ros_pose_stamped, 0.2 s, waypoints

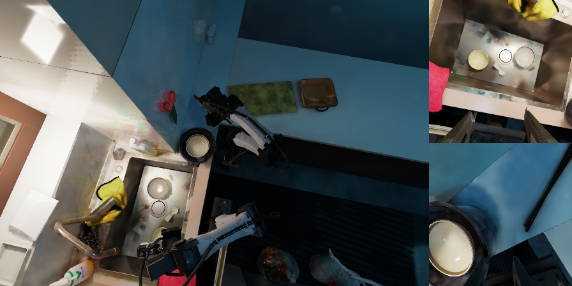R 152 -256 134, 38 4 -92, -52 -82 -25, 28. L 203 287 240, 46 -2 -89, 27 -95 15, 57. Camera 55 106 1088, 6 -26 -96, -98 -21 0
right_pose: {position: {x: 0.1520, y: -0.2562, z: 0.1338}, orientation: {x: -0.937, y: 0.292, z: -0.178, w: 0.077}}
right_gripper: {position: 0.0284}
left_pose: {position: {x: 0.2026, y: 0.2870, z: 0.2396}, orientation: {x: 0.960, y: 0.149, z: 0.232, w: 0.044}}
left_gripper: {position: 0.0567}

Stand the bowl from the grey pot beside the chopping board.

right_pose: {position: {x: 0.1545, y: -0.2249, z: 0.1456}, orientation: {x: -0.931, y: 0.296, z: -0.186, w: 0.107}}
right_gripper: {position: 0.0268}
left_pose: {position: {x: 0.1856, y: 0.3142, z: 0.2463}, orientation: {x: 0.954, y: 0.166, z: 0.250, w: 0.011}}
left_gripper: {position: 0.0579}
